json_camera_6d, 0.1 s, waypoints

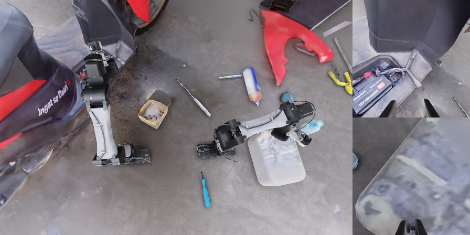R 489 94 1104, 30 55 78, -64 72 -27, 12. L -278 -226 969, -8 -64 77, 98 -20 -7, 32. Camera 1298, 0 -27 -96
{"right": {"position": [0.489, 0.094, 1.104], "rotation": [0.711, 0.419, -0.565, -0.638, 0.723, -0.266], "gripper": 0.012}, "left": {"position": [-0.278, -0.226, 0.969], "rotation": [-0.193, -0.744, -0.640, 0.978, -0.196, -0.067], "gripper": 0.032}}

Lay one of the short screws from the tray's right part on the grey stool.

{"right": {"position": [0.496, 0.109, 1.106], "rotation": [0.685, 0.415, -0.599, -0.639, 0.737, -0.219], "gripper": 0.009}, "left": {"position": [-0.278, -0.227, 0.969], "rotation": [-0.189, -0.749, -0.635, 0.979, -0.190, -0.067], "gripper": 0.033}}
